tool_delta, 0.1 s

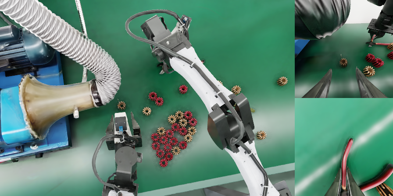R 85 997 378, 18 91 37, 89 1 -46, 11. L -76 954 146, -10 36 93, 99 0 11, 53. Camera 1012, 0 98 21, 100 0 0

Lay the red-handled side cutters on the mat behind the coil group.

R502501500500500500489 L503501501500501500499
